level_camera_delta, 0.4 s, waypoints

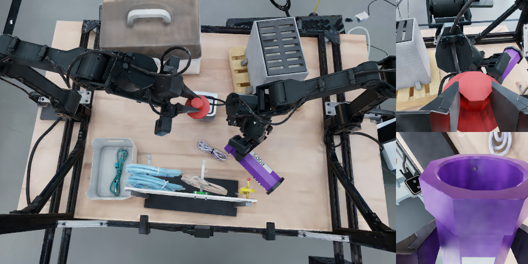R 135 825 161, -25 76 -60, 60 61 52, 54. L -9 622 244, 87 49 -7, -10 2 -100, 26. Camera 942, 0 96 27, 100 0 0

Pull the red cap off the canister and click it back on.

R498484517539508546460 L500500500500500500474
